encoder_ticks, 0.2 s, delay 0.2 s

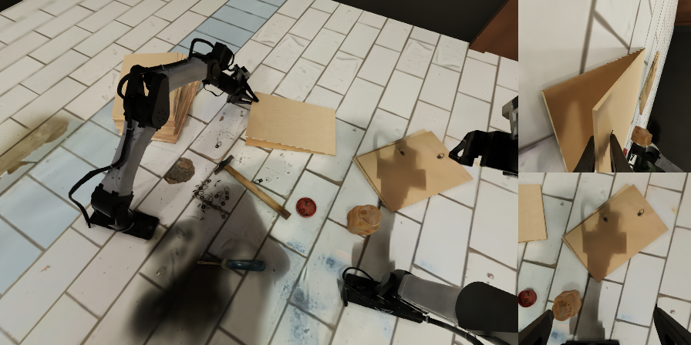R joints -14 78 100 -86 -6 -12, 272 -427 307, 46 0 -89, 0 -100 0, 92. L joints -12 149 126 -40 53 -33, 535 129 52, 10 -83 -54, 7 -54 84, 12. Camera -95 -56 721, 45 11 -88, 27 -96 2
1887,2934,3181,1074,1976,1910,92,1910,3749,3482,1593,2655,1673,12

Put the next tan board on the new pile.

1887,2934,3181,1074,1976,1910,92,1906,3764,3472,1587,2593,1667,10
